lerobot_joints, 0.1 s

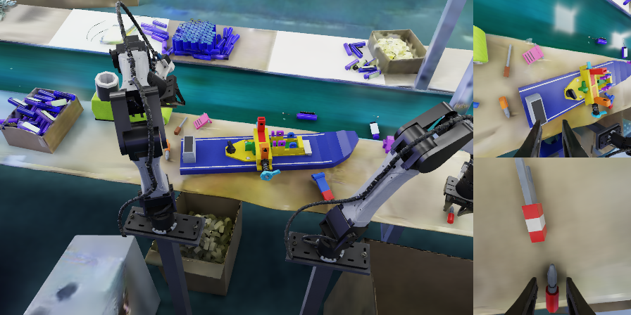R joints -61 118 83 -56 -1 -46, 184 -547 18, 1 3 -100, -27 -96 -3, 34. L joints 24 78 70 -68 33 13, 283 242 190, 40 -42 -81, 0 -89 46, 25. Camera -579 -89 970, 66 12 -74, 19 -98 0
{"right_j1.pos": -61.2, "right_j2.pos": 117.8, "right_j3.pos": 83.3, "right_j4.pos": -56.4, "right_j5.pos": -1.3, "right_j6.pos": -45.8, "right_grip.pos": 37, "left_j1.pos": 23.6, "left_j2.pos": 78.0, "left_j3.pos": 69.9, "left_j4.pos": -67.9, "left_j5.pos": 33.3, "left_j6.pos": 13.5, "left_grip.pos": 27}

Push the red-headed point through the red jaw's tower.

{"right_j1.pos": -61.1, "right_j2.pos": 117.1, "right_j3.pos": 83.1, "right_j4.pos": -56.0, "right_j5.pos": -1.2, "right_j6.pos": -45.8, "right_grip.pos": 38, "left_j1.pos": 23.6, "left_j2.pos": 78.0, "left_j3.pos": 69.9, "left_j4.pos": -67.9, "left_j5.pos": 33.3, "left_j6.pos": 13.5, "left_grip.pos": 27}
